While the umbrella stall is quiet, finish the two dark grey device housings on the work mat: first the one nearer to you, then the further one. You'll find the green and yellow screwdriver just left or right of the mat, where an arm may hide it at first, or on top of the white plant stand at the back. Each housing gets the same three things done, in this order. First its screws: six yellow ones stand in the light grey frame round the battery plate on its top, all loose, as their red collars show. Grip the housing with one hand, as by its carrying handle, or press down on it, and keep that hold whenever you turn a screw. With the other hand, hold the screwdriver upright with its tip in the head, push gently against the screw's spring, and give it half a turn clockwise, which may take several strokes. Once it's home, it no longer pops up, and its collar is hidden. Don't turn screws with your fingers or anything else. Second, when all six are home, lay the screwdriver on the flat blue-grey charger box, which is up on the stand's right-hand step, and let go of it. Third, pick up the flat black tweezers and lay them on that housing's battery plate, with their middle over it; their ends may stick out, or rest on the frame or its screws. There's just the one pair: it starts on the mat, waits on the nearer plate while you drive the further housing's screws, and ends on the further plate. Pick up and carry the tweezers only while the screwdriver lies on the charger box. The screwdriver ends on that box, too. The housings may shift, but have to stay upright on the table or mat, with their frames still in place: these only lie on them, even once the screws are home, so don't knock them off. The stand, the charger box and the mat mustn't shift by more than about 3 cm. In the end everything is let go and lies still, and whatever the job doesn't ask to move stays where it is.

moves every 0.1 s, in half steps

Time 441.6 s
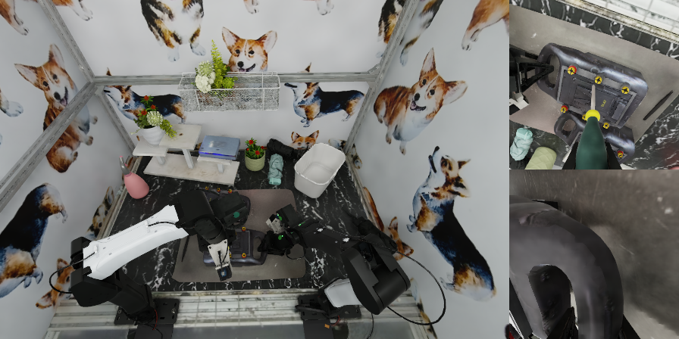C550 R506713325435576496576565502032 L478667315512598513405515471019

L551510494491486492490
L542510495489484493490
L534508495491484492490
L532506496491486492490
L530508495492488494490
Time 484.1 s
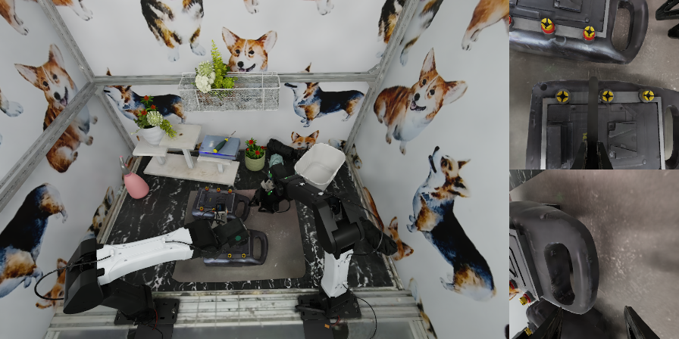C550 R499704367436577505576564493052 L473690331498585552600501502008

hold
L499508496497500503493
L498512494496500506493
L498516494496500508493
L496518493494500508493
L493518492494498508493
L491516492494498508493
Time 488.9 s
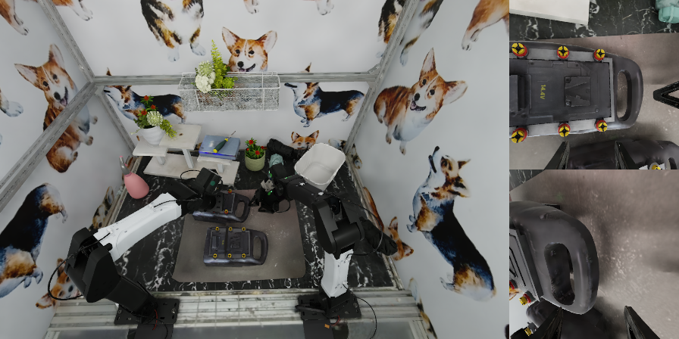C550 R499704367436577505576564493052 L465683364518585549598486487038

L517402623553524481506
L513406626552524485505
L512408627553522487500
L509406625554522491500
L505404625554520493500
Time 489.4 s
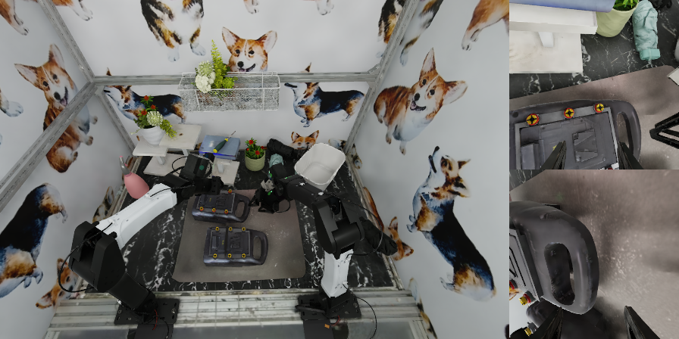C550 R499704367436577505576564493052 L463677381529574560595484474043

L502400623554520493500
L498400623557518494500
L493402622558516498500
L493404614556516499500
L497410594550512499500
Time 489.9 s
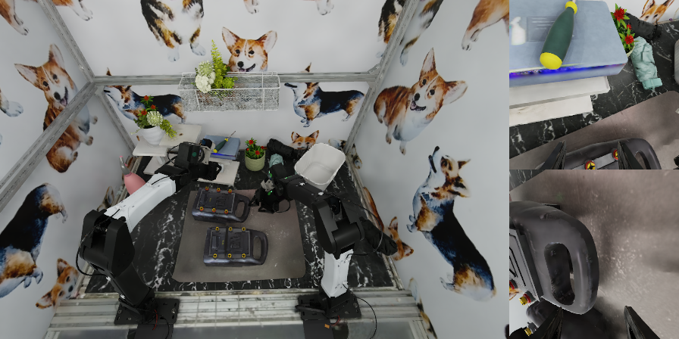C550 R499704367436577505576564493052 L460671398535563569592488464043

L495410582546510500500
L494412573544510500500
L492414572544508500500
L490422566542506499500
L492426559538504500500
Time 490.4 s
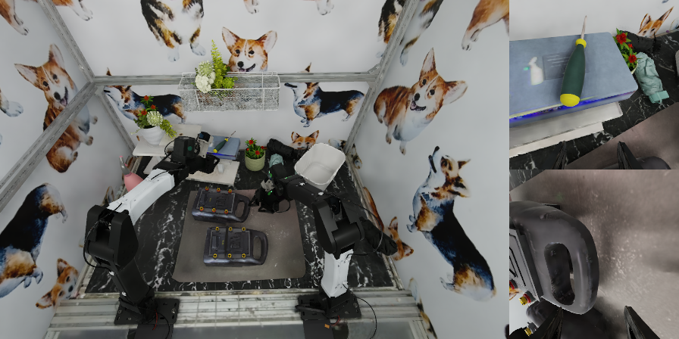C550 R499704367436577505576564493052 L458668406538556573591493458043

L494426554537504498500
L494422554535504499500
L492424553535502499500
L491426551535502499500
L493430549534502500500
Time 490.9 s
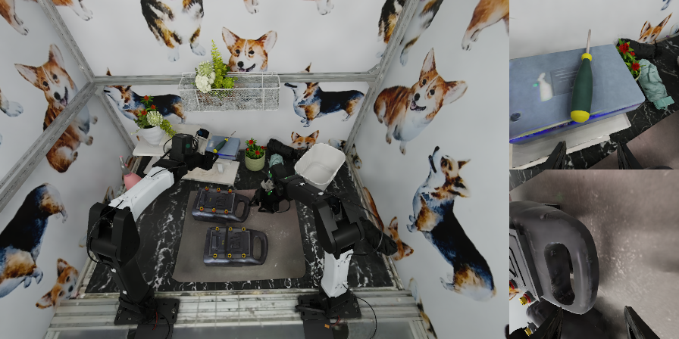C550 R499704367436577505576564493052 L457666410539553575590496456043

L495432544531502498500
L496432539531500498500
L498434534528500497500
L498434532528500497500
L498436532527500498500
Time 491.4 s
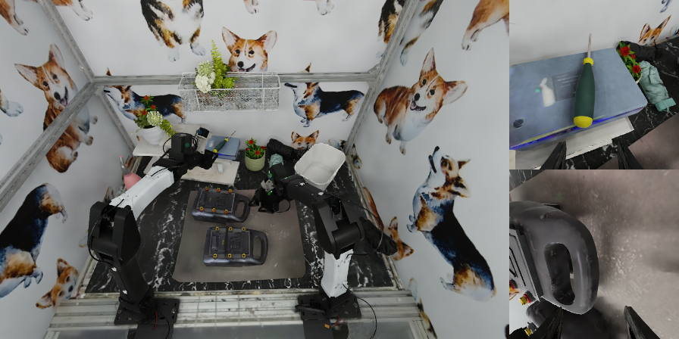C550 R499704367436577505576564493052 L457666411540551576589497455043

L498436532527498498500
L497442530525498498500
L499456521520498498500
L498476513512498498500
L499488509506498500500
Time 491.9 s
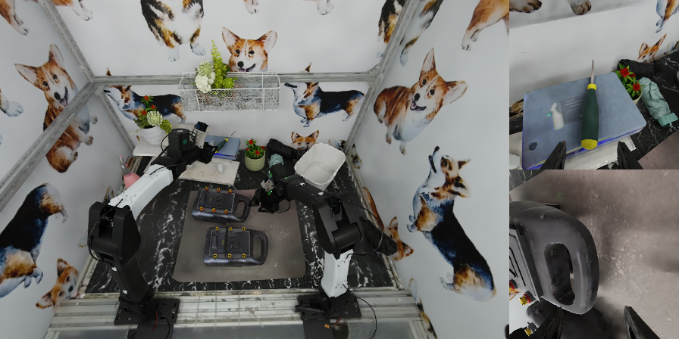C550 R499704367436577505576564493052 L457658415541542581589501455043

L497496505
hold
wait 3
L501506502
L502510506
L505516509
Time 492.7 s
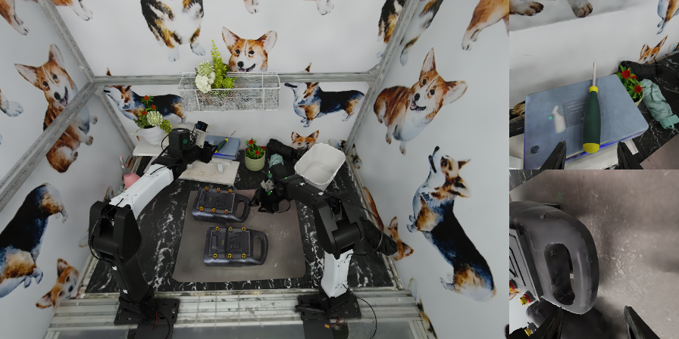C550 R499704367436577505576564493052 L457659416540542581589501455043

L506516511
L506514513
L508510512501502497500
L508508512
L508508512
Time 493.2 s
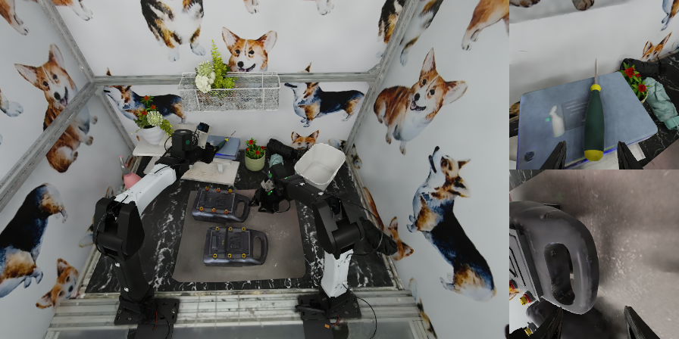C550 R499704367436577505576564493052 L458662418540543581589501455043

L508508512
L508508512
L507508510
L507510510
L510510511
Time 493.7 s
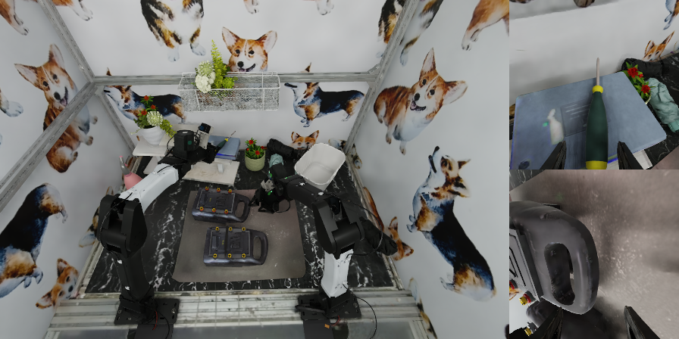C550 R499704367436577505576564493052 L458665420540542581589501455043

L511510513
L513510513501504497500
L512508511
L514508510
L514506512
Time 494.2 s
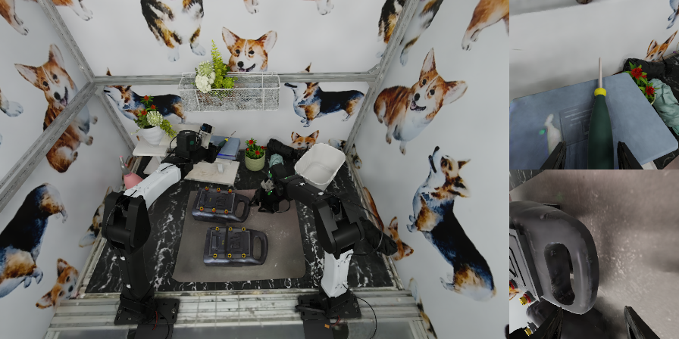C550 R499704367436577505576564493052 L459667423540542582589501455043

L516506512
L516508512
L518510509
L520510508
L520510508
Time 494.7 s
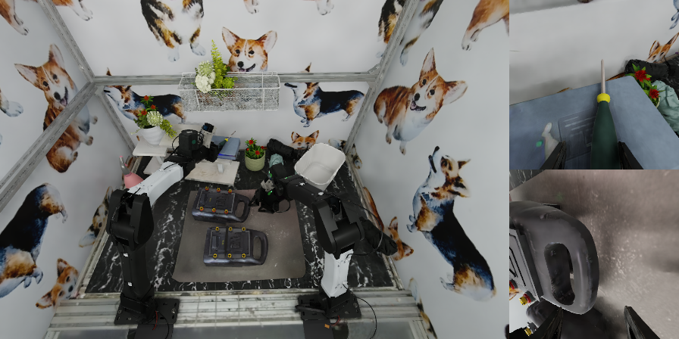C550 R499704367436577505576564493052 L460669426540542582589502455043

L520510508497504499500
L517514507
L516518503496504499500
L515524499494504500500
L514526498494504500500
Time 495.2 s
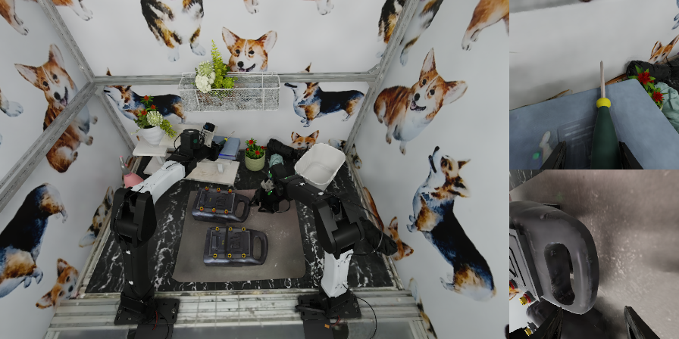C550 R499704367436577505576564493052 L460670429540541582589502455043

L513530494492504501500
L512536492490504501500
L514536491490504501500
L514534491490504501500
L512536492490504501460
L512534492490504501460
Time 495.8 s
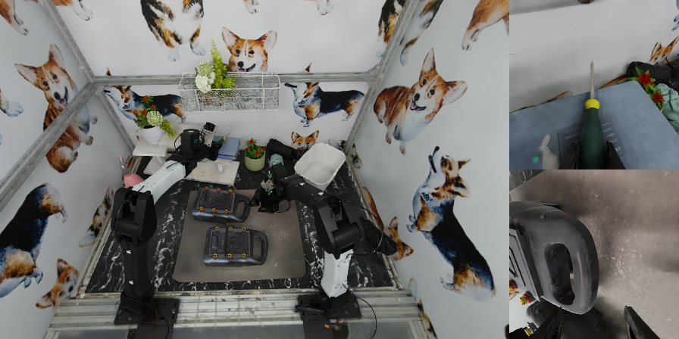C550 R499704367436577505576564493052 L461670429540541582589502455021

L511536490490504501478
L511536490490504501482
L510536491490504501482
L510534491490504501482
L510534491490502501490
L500500500500500500490
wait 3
R520462489497512511500 L494462481503498497490
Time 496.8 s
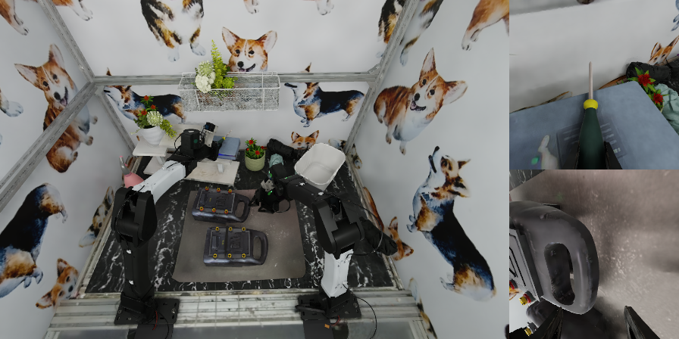C550 R499704367436576504576564492052 L461670429541540582589502455019

R540424481494524521500 L487424460508496493490
R549400469492530528500 L499420446500494487490
R550384473493532530500 L511418436492490482490
R539400473492528528500 L521416443491486478490
R533416466485526530500 L524418444489482474490
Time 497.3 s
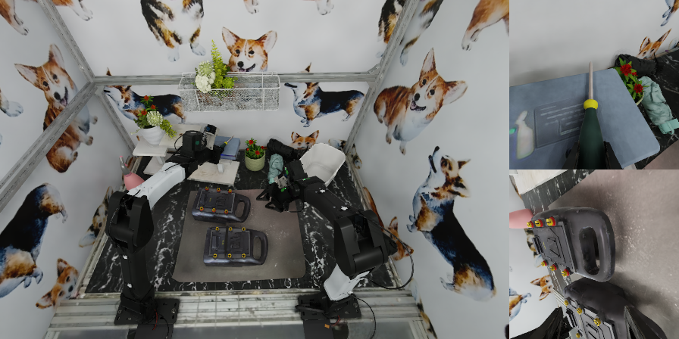C550 R507687363427566515563575480052 L465669420542547578590492456019

R532424462481526531500 L518418444488478470490
R526432469482522529500 L509422451491478473490
R517420475485520530500 L511426448487476473490
R513412481483520533500 L515428443485474473490
R512426484485518530500 L512432448488476476490
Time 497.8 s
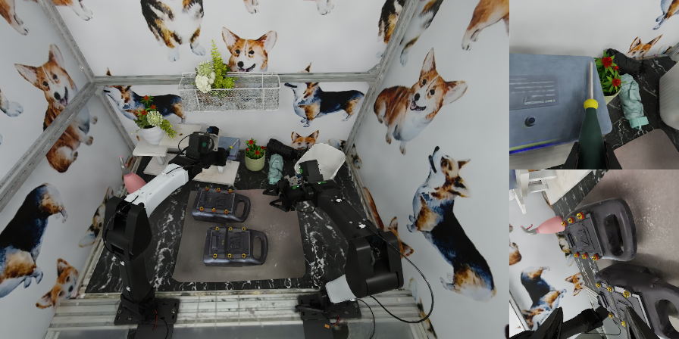C550 R511673360419554521546582465052 L472667411540553574591476468019

R511424490483518533500 L520432437484476476490
R511422496483518537500 L521434430481474475490
R508436499485516532500 L511428444488474476490
R509442503487514532500 L512418439490472476490
R511450507488514533500 L514406441492472475490
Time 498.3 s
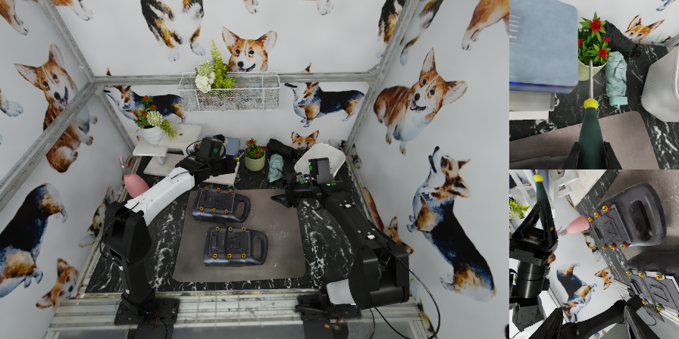C550 R513662360412541525526584453052 L480670398538565565592464483019

R514456510490514533500 L516398440496472474490
R501464515491512530500 L523390436498472473490
R484466516494510527500 L520390433498470473490
R475470519496508527500 L520392431496470474490
R480474515500506519500 L519396429494468475490
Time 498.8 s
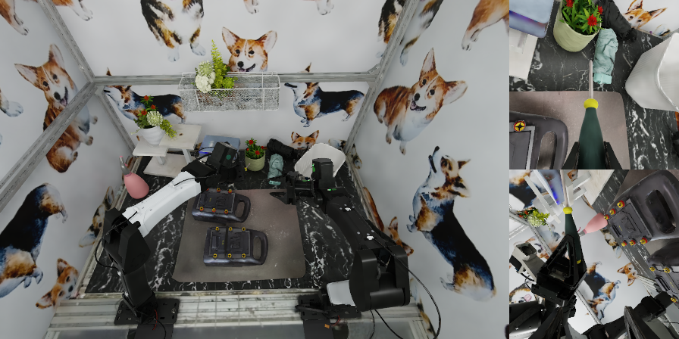C550 R512660363409530529509582444052 L489667383536572559590456498019

R489476510502504512500 L516402427492466475490
R496480508504504507500 L513406429492464475490
R499488503504502505500 L510410427492462475490
R501492502 L509412430493460477490
R500494500 L507414437495460478490
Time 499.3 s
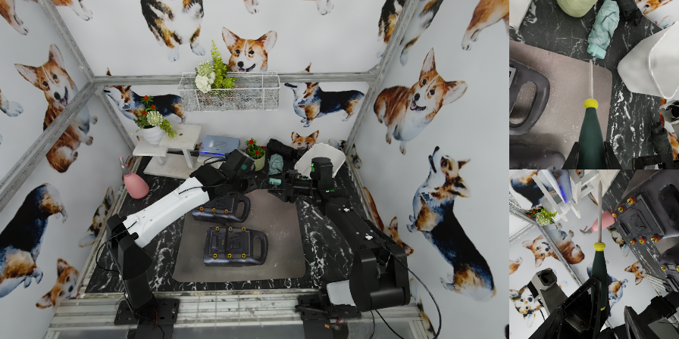C550 R512658365409526531505583444052 L498663367533578552586452517019

R499494498 L495420459502466480490
R499494498 L490434470503468484490
R499496498 L486442475502470487490
R501496496 L489436478506472486490
R501496496 L494436481508476485490
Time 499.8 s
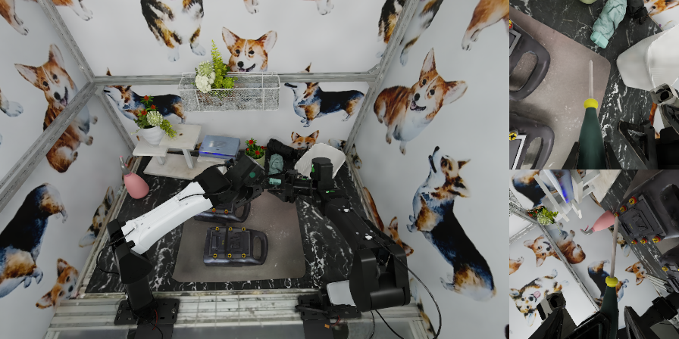C550 R511657365408525531504583444052 L501660358530581551582451530019

R501496497 L494446487506478487490
L489448493507480489490
L491448497509482489490
L491450497509482489490
L492452496510484491490
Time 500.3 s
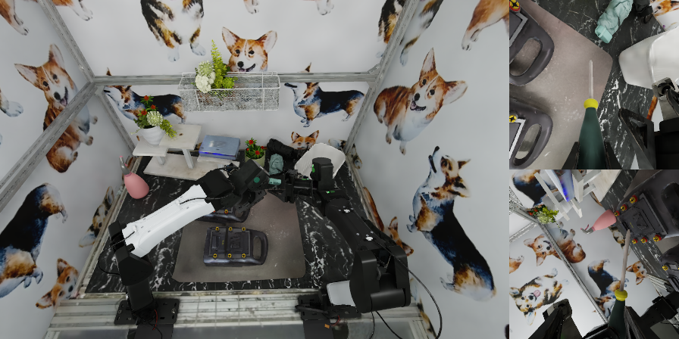C550 R511657364408525531504583445052 L502659353528582550579451537019

L494450500510484491490
L491450505511486490490
L489452510511488490490
L485454513512488492490
L487452513514490491490
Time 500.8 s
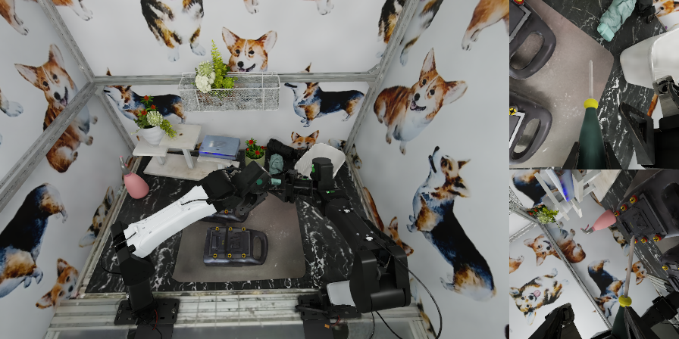C550 R511657364408525531504583445052 L503659352526583550578451539019

L488452514514490491490
L488452514514492491490
L491454511513492489490
L492458509510494491490
L493464504508496491490
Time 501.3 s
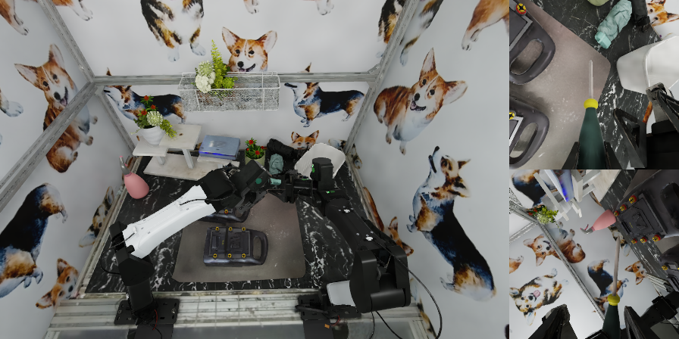C550 R511657364408525531504583445052 L502656353526580554576449540019

L496470501506498492490
L496482499
L500496500
L503506501
L503512501
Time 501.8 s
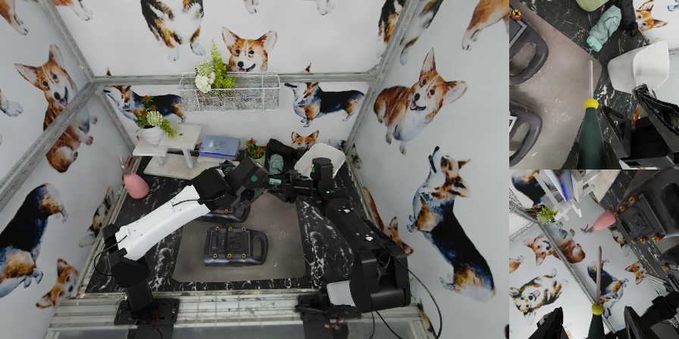C550 R511657364408525531504583445052 L501652353528578556573445539019

L502512499
L502512499
L502512499
L502512499
L502512499
L502510499
L502508499
L502506499
L502506499
L502506499
L502506499
L502504499
L503504501
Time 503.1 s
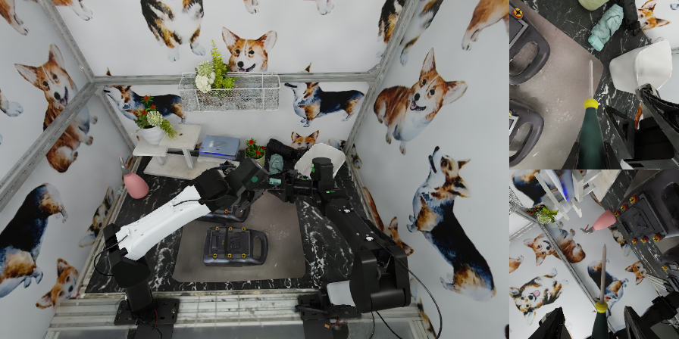C550 R511657364408525531504583445052 L501653353528578556574445539019

hold
hold
hold
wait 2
R486512502496494501500
R472524505492486502500
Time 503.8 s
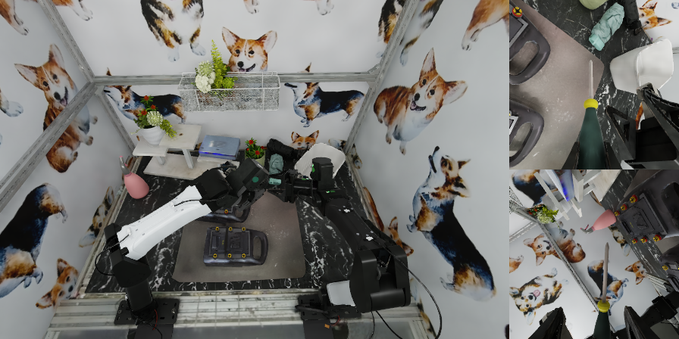C550 R511657365408525530505583444052 L501653353528578556574446540019

R460530507490482503488
R456528506492482501488
R461516504496486501492
R468504504501490502491
R473506502500492500491
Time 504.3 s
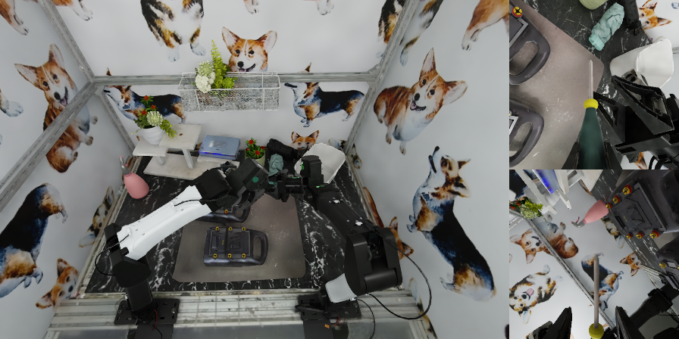C550 R504661366406526520510580441035 L502653353528578556574446540019

R476508504498492501495
R478508503498494501500
R482510502498494501500
R482510502498494501500
R480510504498494501500
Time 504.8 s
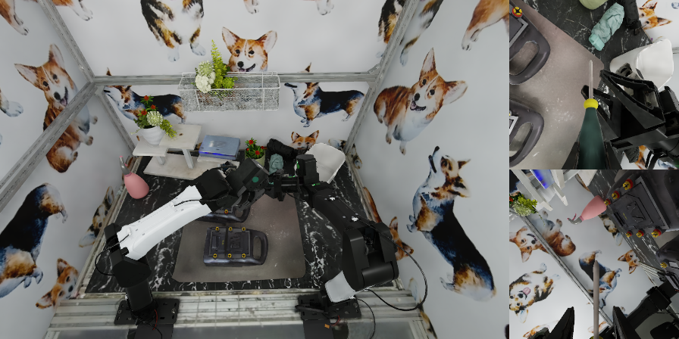C550 R501662366405526517512580441033 L502653353528578556574446540019

R484508503
R490506501
R494504500
R494504500500498500468
R494504502500498500468
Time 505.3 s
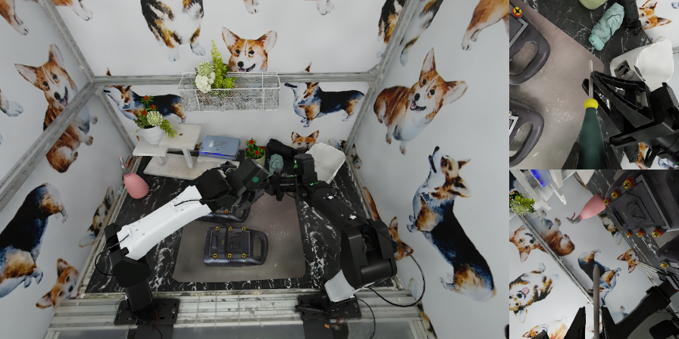C550 R500662366405526516512579440009 L501653353528578556574446539019

R494504502500498500486
R496504501
R496504499
R497504499
R497504499
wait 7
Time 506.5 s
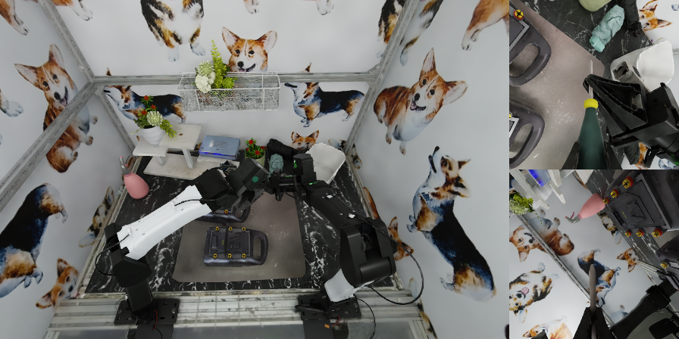C550 R499663367405526515513579440004 L501653354527578556574446540019

L502498499500500500528
L500496500500500500528
L500498500500500500523
R505504503 L496504501
R507504502494504500497 L494508502
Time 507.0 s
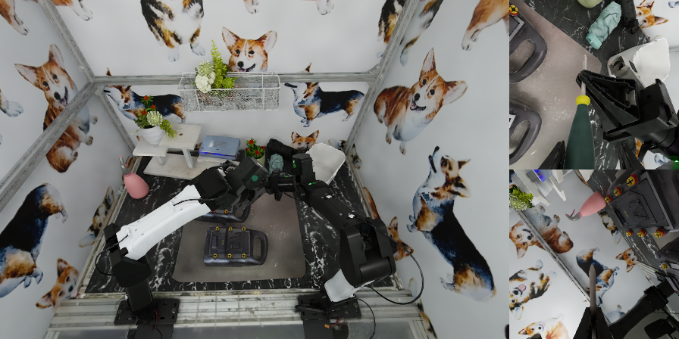C550 R498662366404526514513581443004 L502652353529578555573445539045

R507506502494504500497 L494508502
R504504501494504500497 L495510504506490506500
L495512504513482508500
L496512506520476508500
R503498501 L496514508522470510500
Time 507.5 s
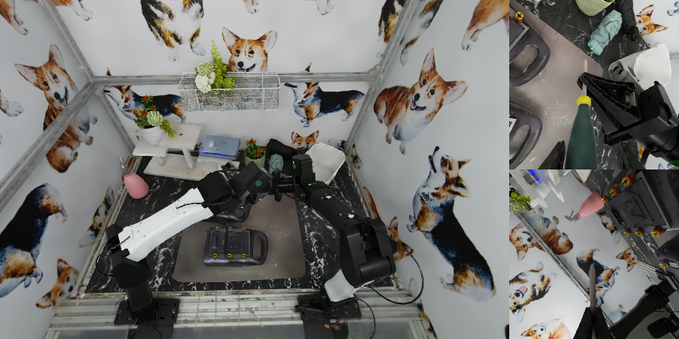C550 R498663366404526514513579441004 L502653353524576560574445540045

L496508514523468507500
L493506517525464507500
L491504518527464506500
R500496500 L490500516527464506500
R500496500 L490498514529464505500
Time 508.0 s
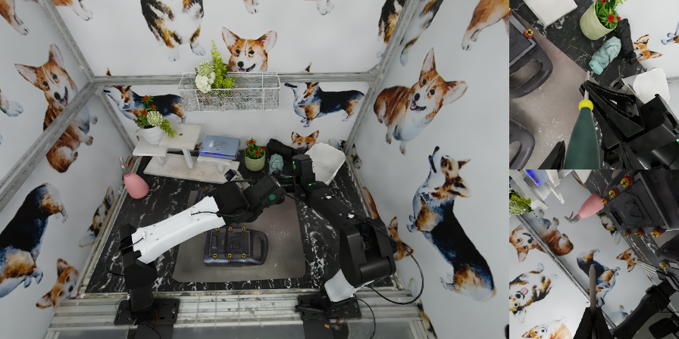C550 R498663366405526514513579440004 L503656354509568573570443544045

R500496500 L488498514529464505500
R502496499 L487492511522472503500
L486486509515480501500
L483484507511488501500
R500496500 L486486502508492499500
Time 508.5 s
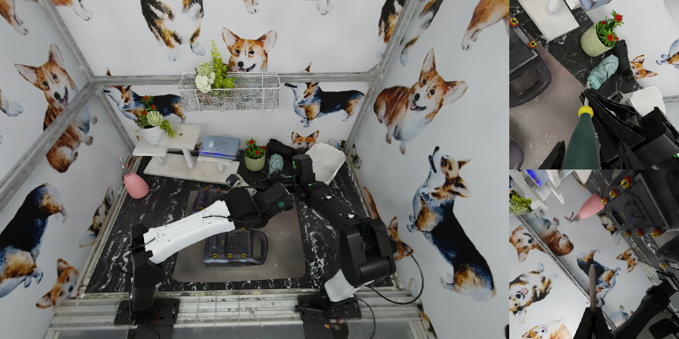C550 R498663366405526515513579440004 L503656355500561579566440546045

L488490502505494503500
L487492500504494501500
L489492499
L493494498
L495496497
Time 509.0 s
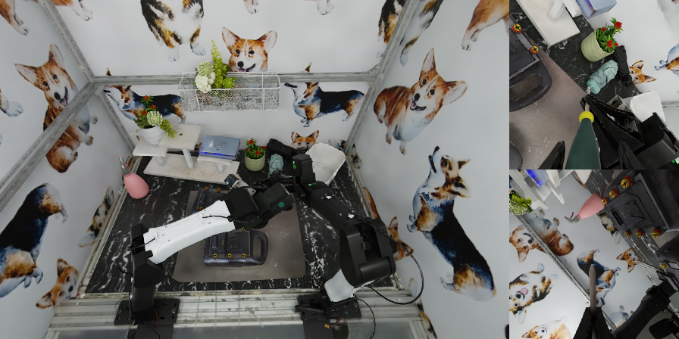C550 R498663366405526515513579440004 L502656356497560580564440547045

L497496497
hold
hold
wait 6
L496502499496502499500
L492506501494502500500
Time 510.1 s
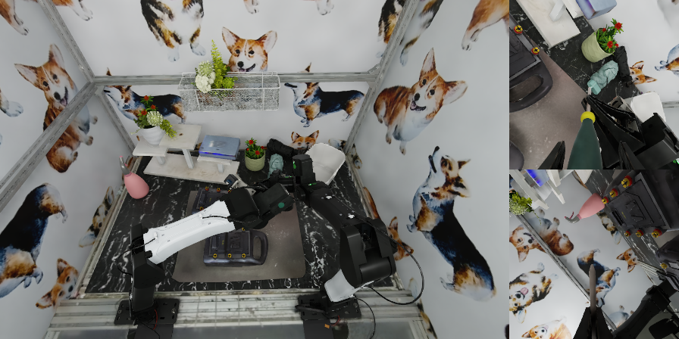C550 R499663366405526515513579440004 L502655355497560580565440547045

L494508500494502500500
L496510499492504501500
L497512499494504502460
L498514501494502502460
L498512501494502502475
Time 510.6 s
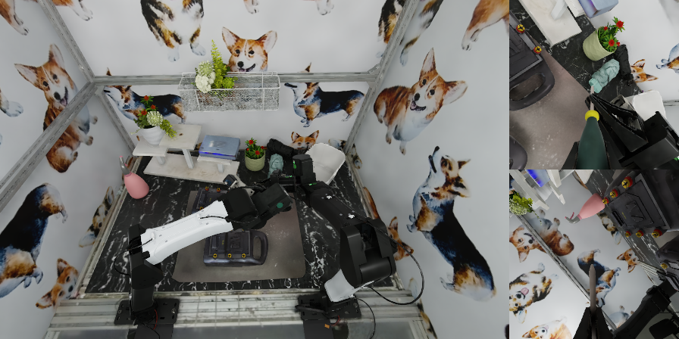C550 R499663366405526515512579440004 L501655355498561579565440547019

L501508504496502501482
L501508502496502501482
L501508502496502501482
L501506502
L501506502
L501506502
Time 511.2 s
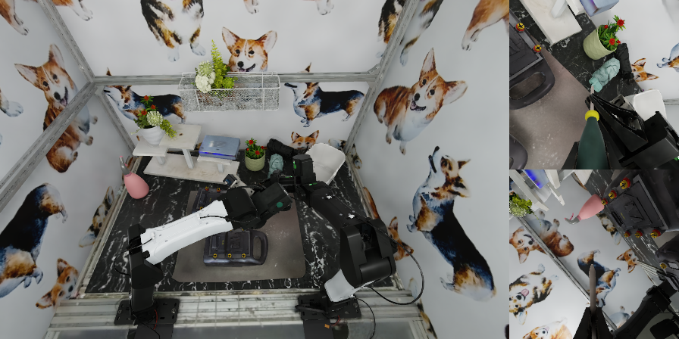C550 R499663366405527515513579439004 L501656355499561579565441547019

L501506502
L500504500
R500496500 L500504500
R500496500 L498504501
R500496500 L498504501
R499496498 L500504500
R499496498 L498504501
R499496498
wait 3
R500496500503498501540
R499496498503498501540
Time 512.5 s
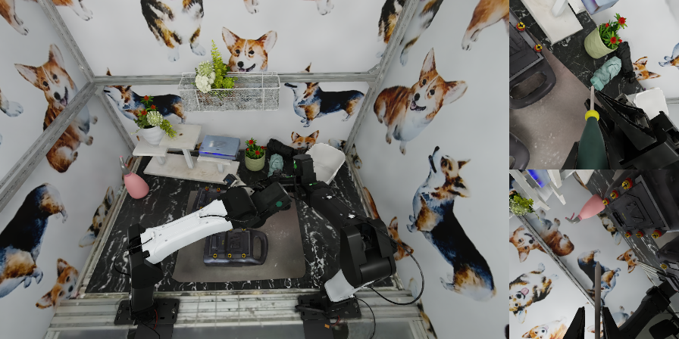C550 R499662366405526515512580442028 L501656355499563578566442548019

R499500498500498500530
R500510500493502498500 L506496500
R501516502491502497500 L506494500
R503516501491504497500 L506494500
R501516502491504497500 L504494501
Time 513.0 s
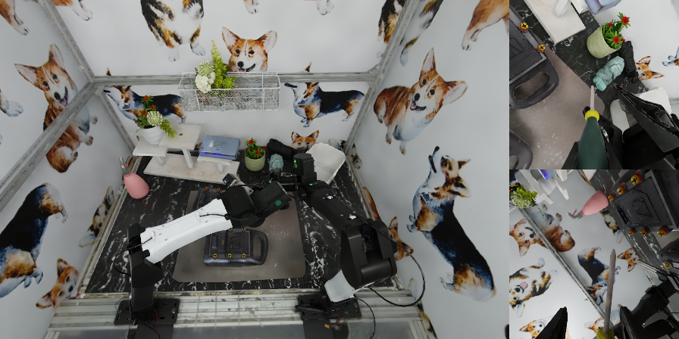C550 R499661366404524514512582444045 L500657355498564577566443549019

R501516504491504497500 L505494503
R531508498491504497500 L503494503
R559498494493502498500 L503496501
R560492491 L503498501
R568478482
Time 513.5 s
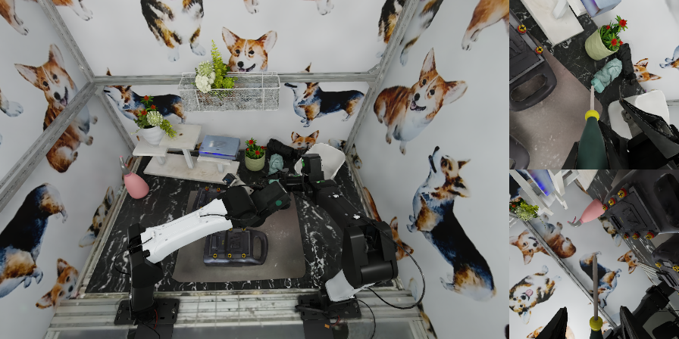C550 R507662367405527517511578439045 L500656356498562578566442548019

R567470472503494501500
R555474470503492501500
R519504475510488493500 L481510519489496497490
R481536475513484483500 L460518540479490494490
R464550480517482480500 L453522549472488492490
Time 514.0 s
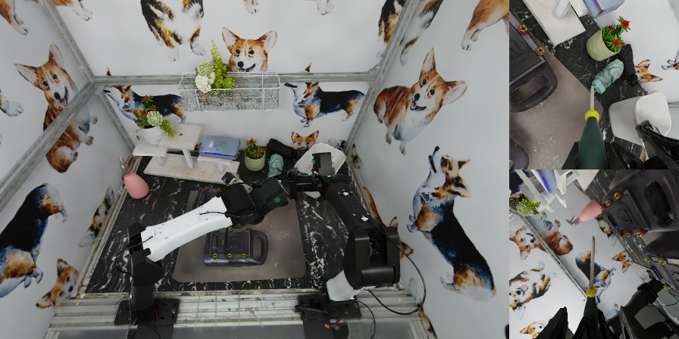C550 R513661365406530515517581444045 L498657359496564576563442552019

R462566493520486472500 L440524555465486488490
R468578504523488467500 L438526548462488485490
R473574507520490470500 L449526531464492486490
R475578506521490468500 L443528527462492485490
R477580507525488467500 L443528525458490482490
